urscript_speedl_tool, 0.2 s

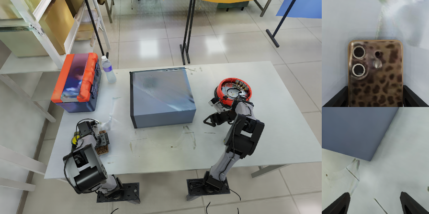R 274 872 470, -62 75 24, 72 42 55, 75. L -367 939 362, -10 93 36, 95 -2 30, 74. Camera 956, -1 84 54, 100 1 0

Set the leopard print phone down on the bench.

speedl(in_tool([0.023, 0.000, 0.050, 0.28, 0.24, -0.12]), a=5) # right
rq_move(47) # right
speedl(in_tool([-0.007, 0.000, 0.020, 0.00, 0.02, 0.01]), a=5) # left
rq_move(67) # left
